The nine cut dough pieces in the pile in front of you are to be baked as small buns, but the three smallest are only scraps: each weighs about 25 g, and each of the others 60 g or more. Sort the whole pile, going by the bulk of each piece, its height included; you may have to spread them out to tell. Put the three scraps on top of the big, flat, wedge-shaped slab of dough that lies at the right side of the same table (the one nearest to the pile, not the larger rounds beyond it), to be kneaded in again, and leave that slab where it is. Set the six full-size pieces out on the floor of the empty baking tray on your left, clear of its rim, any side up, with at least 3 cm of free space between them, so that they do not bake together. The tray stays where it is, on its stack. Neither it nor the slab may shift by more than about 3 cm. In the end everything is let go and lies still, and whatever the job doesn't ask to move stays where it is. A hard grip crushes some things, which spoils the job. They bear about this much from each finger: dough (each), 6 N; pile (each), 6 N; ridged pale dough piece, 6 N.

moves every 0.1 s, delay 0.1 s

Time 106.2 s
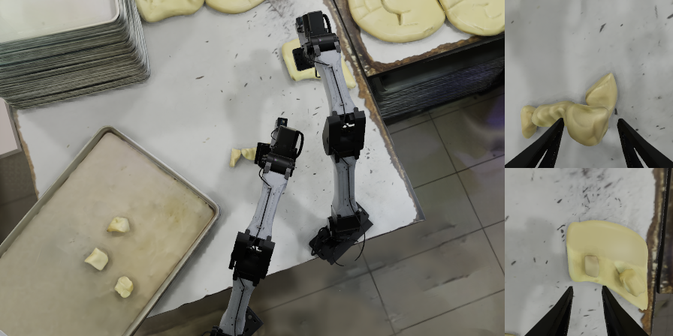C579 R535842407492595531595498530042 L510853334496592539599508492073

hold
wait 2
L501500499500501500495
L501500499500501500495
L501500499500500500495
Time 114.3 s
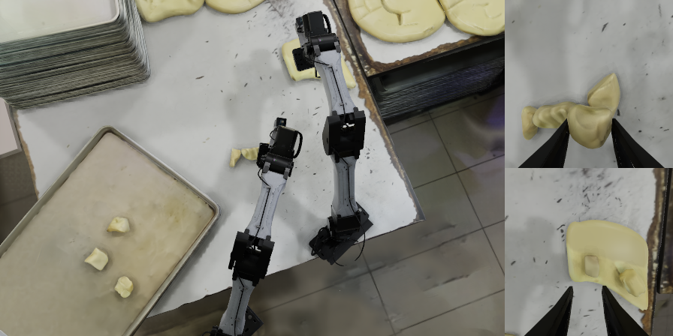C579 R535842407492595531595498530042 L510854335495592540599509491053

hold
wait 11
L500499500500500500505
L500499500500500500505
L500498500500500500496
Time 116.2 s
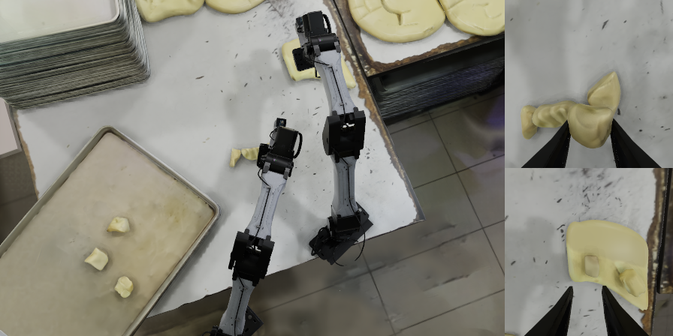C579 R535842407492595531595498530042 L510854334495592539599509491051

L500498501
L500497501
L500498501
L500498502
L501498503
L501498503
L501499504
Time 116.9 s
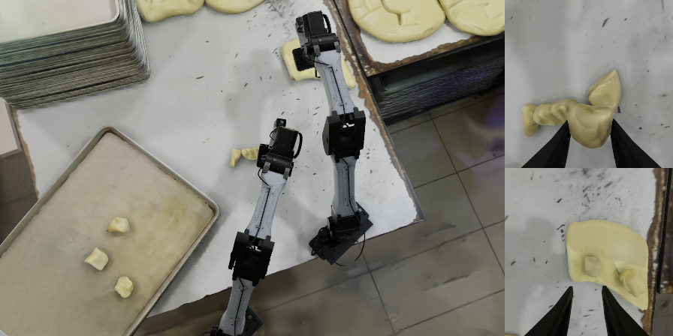C579 R535842407492595531595498530042 L509854334495592538599509491051

L501500503
L501500503
L501500503
L500500503502500500505
L500500502501500500505
L500501501501500500496
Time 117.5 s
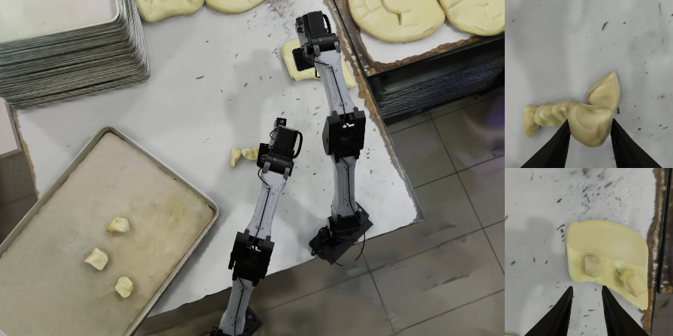C579 R535842407492595531595498530042 L510853334495592539599509491054

L499502499500500500494
L499502498
L499502498
L500503497
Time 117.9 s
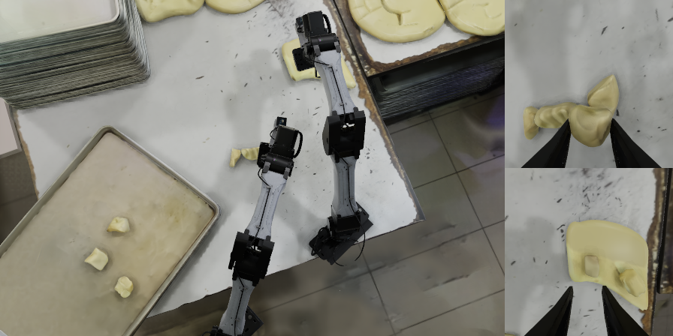C579 R535842407492595531595498530042 L510853335496591540599509491052

L499502497
L499502498
L499502498
L500502497
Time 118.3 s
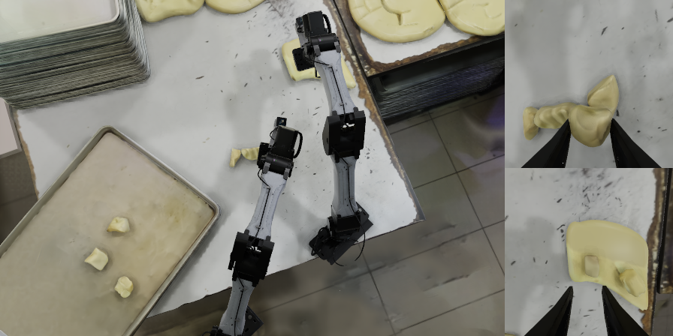C579 R535842407492595531595498530042 L510853335496591541599508491051

L500502497
L499502498
L499502498
L499502498
L500502498
L500502498
L500495498
L499488498
L499470496
L499454496
L500446499
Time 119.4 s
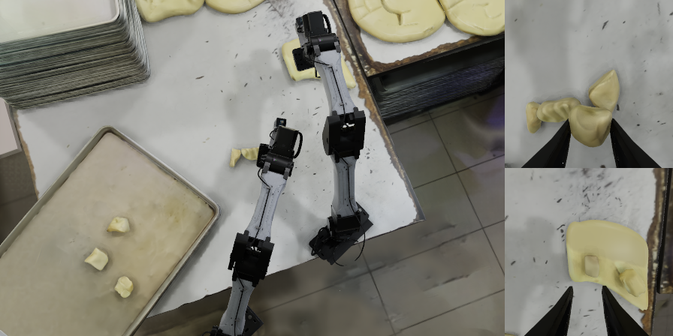C579 R535842407492595531595498530042 L509851333495593538599509491051

L499449497
L499464494
L499473495
L500478499
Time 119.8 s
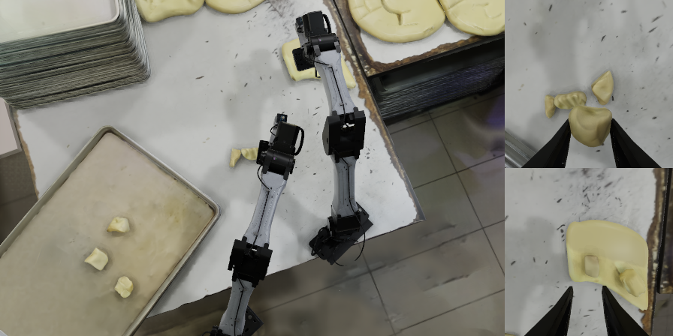C579 R535842407492595531595498530042 L509840332495593537599509491051

L501480503504500499500
L501482505504500499500
L502481507505500499500
L502481508506500498500
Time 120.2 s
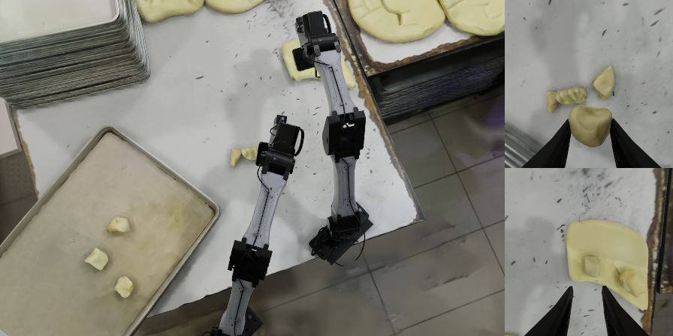C579 R535842407492595531595498530042 L509839330494593535599510491051

L502486507505500499500
L502489506504500499500
L502489506504500499500
L501491505504500499500
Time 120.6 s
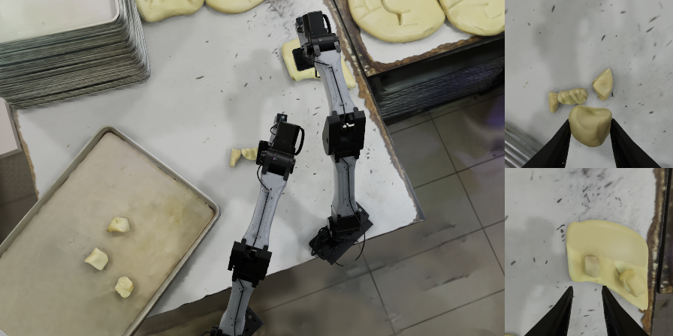C579 R535842407492595531595498530042 L509837331495593537599509491051

L500495503
L500498501
hold
L499503499
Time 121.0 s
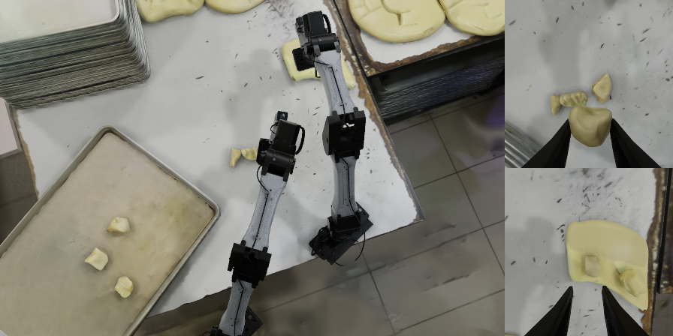C579 R535842407492595531595498530042 L509834333496591540599509491051

L499504499
L499503499
L500504499
L500503499
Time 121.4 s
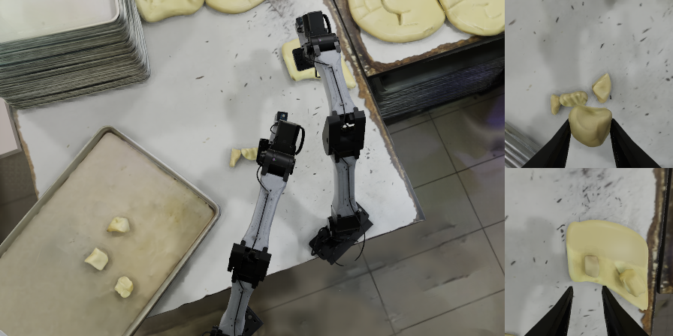C579 R535842407492595531595498530042 L509834332496592540599509491051

hold
hold
hold
L494500495
L488499490
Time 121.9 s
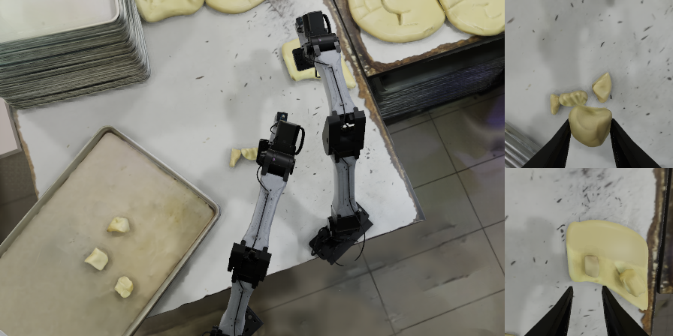C579 R535842407492595531595498530042 L509835332495592540599509491051

L478497481
L469491480
L465489481503499498500
L465489483504499498500
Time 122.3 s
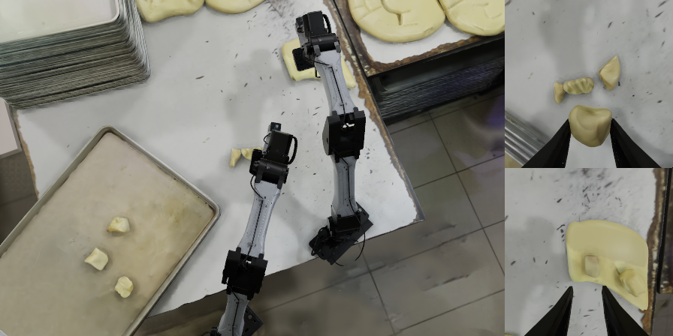C579 R535842407492595531595498530042 L500836322493593536599510491051

L468492482504501498500
L471497480502502498500
L470497479502502498500
L470497480502502498500
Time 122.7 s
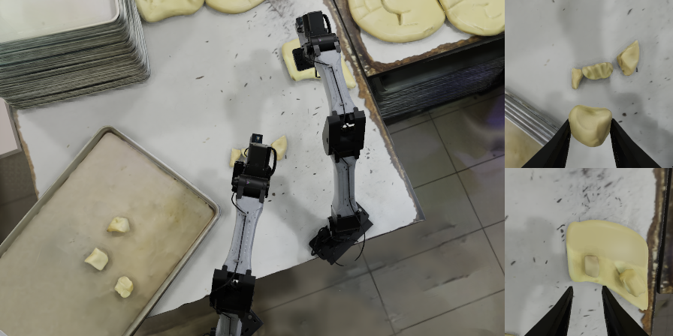C579 R535842407492595531595498530042 L491834315493592538599510492051

L470497479502502498500
L470497478502502498500
L470498478501502498500
L470498477501502498500
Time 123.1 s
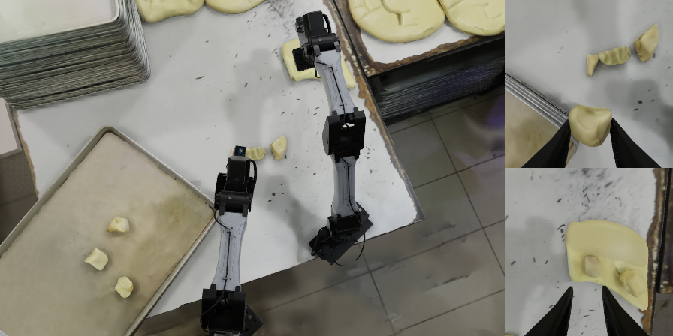C579 R535842407492595531595498530042 L478833305493592539599511493051

L470499477501502497500
L470500476501503497500
L471500477500503498500
L472500477500503498500
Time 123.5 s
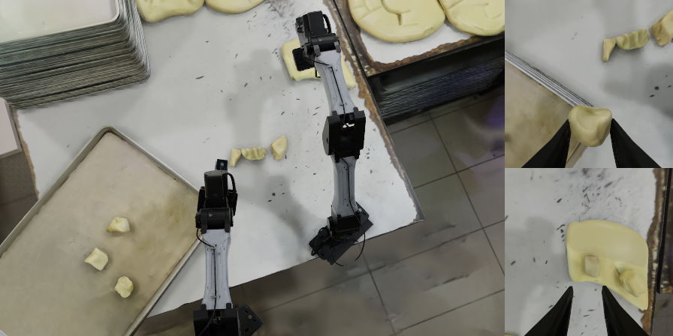C579 R535842407492595531595498530042 L468832297493592539599510494051

L472500476500504498500
L473501475500504497500
L472501475500504497500
L473501475500504497500
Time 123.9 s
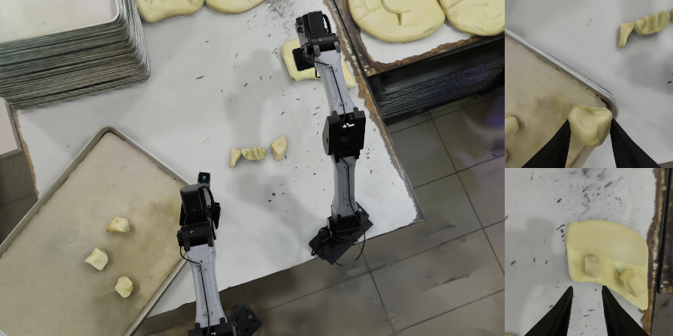C579 R535842407492595531595498530042 L456831288492591540599511495051

L474502474499504497500
L474503473499504497500
L475504472499505496500
L476505472498505496500
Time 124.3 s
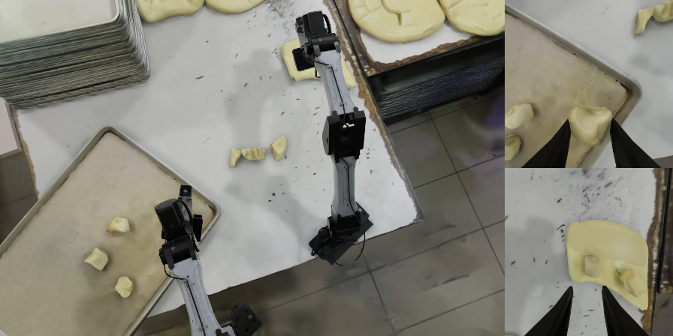C579 R535842407492595531595498530042 L445829280491591541599512496051

L476506472498505496500
L477507472499506495500
L478508472499506495500
L478510472499506495500
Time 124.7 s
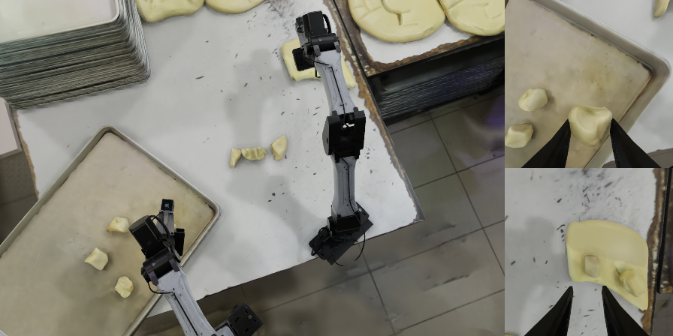C579 R535842407492595531595498530042 L433830270491591540599512497051

L480510474500506495500
L482511477500506495500
L490510484500506494500
L496515490500506494500
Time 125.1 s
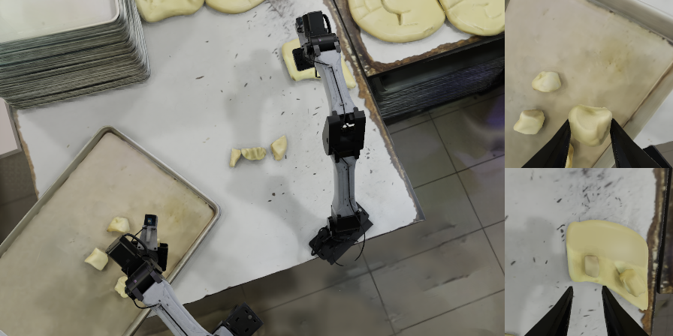C579 R535842407492595531595498530042 L423831261490591540599513496051

L500520494500505493500
L500524494500504492500
L499523496500503493500
L499518500501502494500
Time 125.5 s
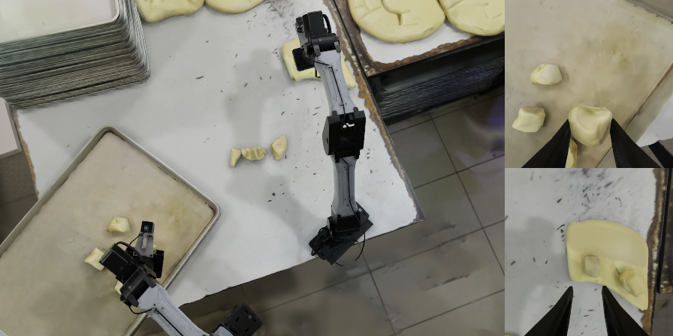C579 R535842407492595531595498530042 L421834256492592539599512493051

L502516503501502494500
L503516504502502494500
L504519503501502493500
L504519503501501493500
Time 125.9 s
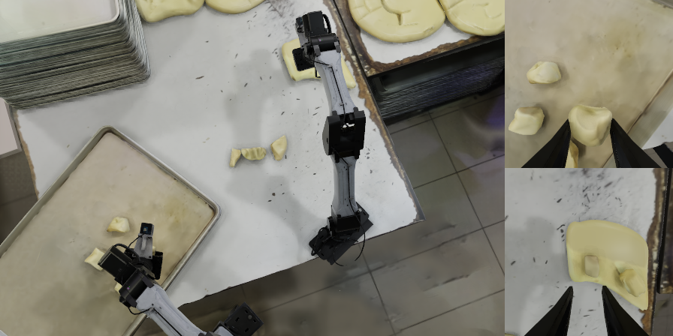C579 R535842407492595531595498530042 L420836256491592539599513492051

L504518503501501493500
L504516504501501494500
L504514503501501494517
L504512503501501493517
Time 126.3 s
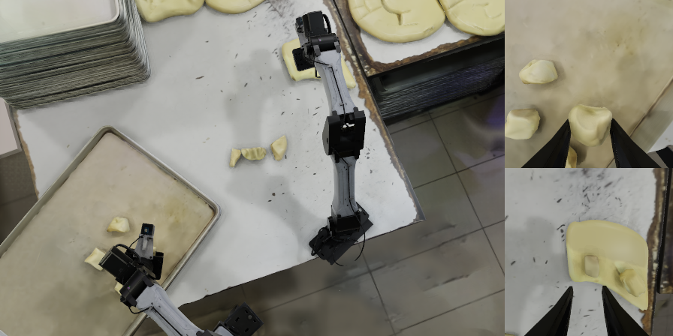C579 R535842407492595531595498530042 L420838256491591539599513492058

L505511503501501493510
L506512502500501493500
L506512501500501493500
L506512501500501492500
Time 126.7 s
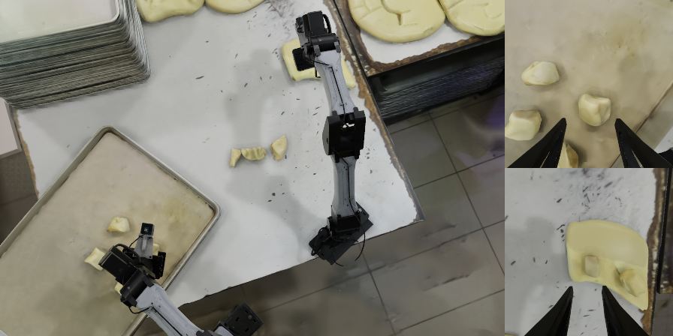C579 R535842407492595531595498530042 L420838257491591540599513492067

L506511500500500493500
L505507500500500495500
L504502500
L502501500
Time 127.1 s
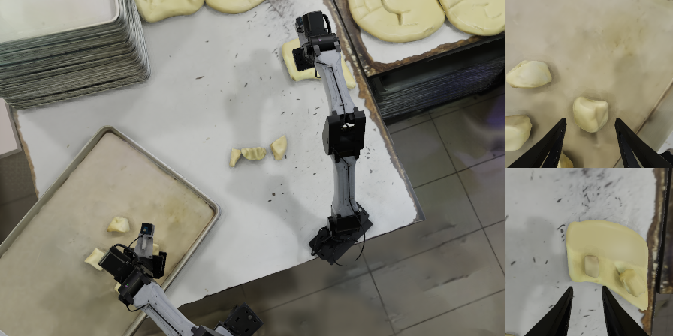C579 R535842407492595531595498530042 L421841257496591541599508491067

L502501499
L501501499
hold
hold
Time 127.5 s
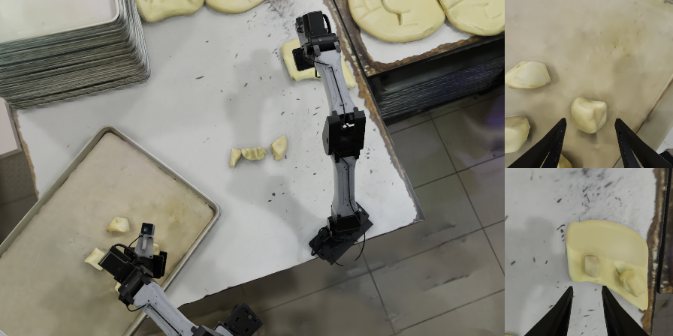C579 R535842407492595531595498530042 L421841257497591541599507491067

hold
hold
L500493496
L500485493
L504466489
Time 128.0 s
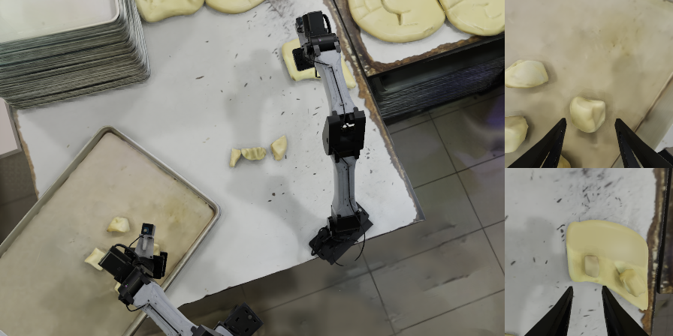C579 R535842407492595531595498530042 L422842257498592540599505491067

L506446487
L516450502503507505500
L526466516502513505500
L534488523500516502500
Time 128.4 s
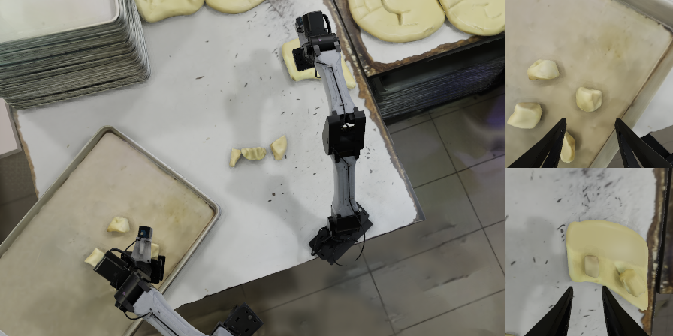C579 R535842407492595531595498530042 L423830255497591541599507491067

L534498529499517502500
L528499531500516503500
L525500533501516504500
L523500536502516505500
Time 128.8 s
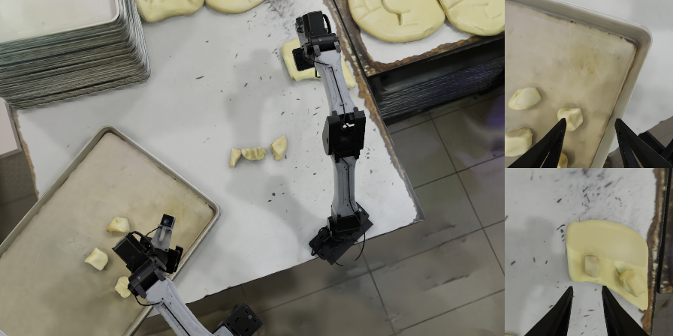C579 R535842407492595531595498530042 L435831264506592539596505473067

L521498538503516507500
L520496539504515507500
L520496540504515507500
L520497540504515507500
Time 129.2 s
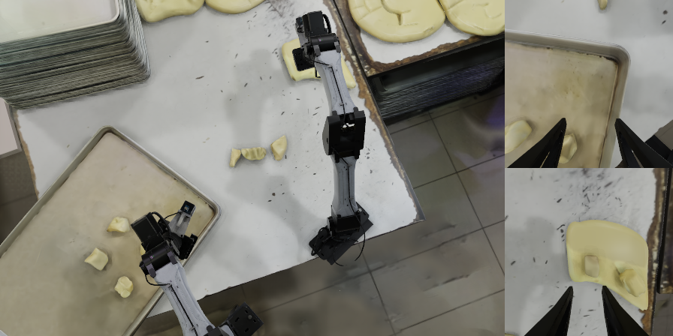C579 R535842407492595531595498530042 L445833274512592537590506456067

L520497539504516507500
L521498539504516507500
L522498540504516507500
L522498540504516507500
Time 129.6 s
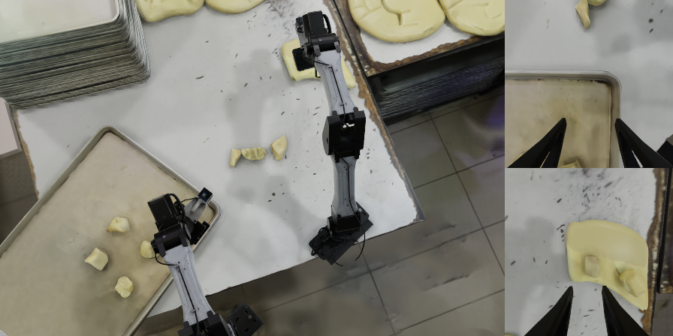C579 R535842407492595531595498530042 L454835285516592535581507442067

L523498540504516506500
L523498540504517506500
L523499539504516506500
L525500538504517506500
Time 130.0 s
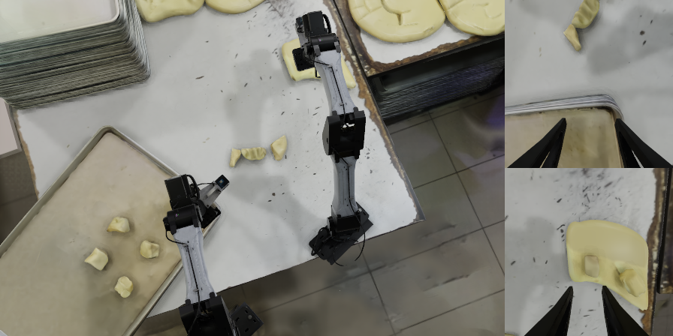C579 R535842407492595531595498530042 L462837296520592533570510429067

L527501536503517506500
L526502535503517505500
L527503535502517505500
L527505534502517505500
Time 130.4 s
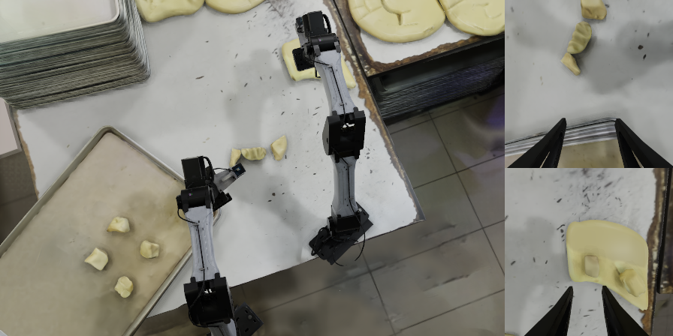C579 R535842407492595531595498530042 L471838308523592531557513419067

L527505533501517505500
L528506531501518504500
L526506528501517504500
L524506523501515504500
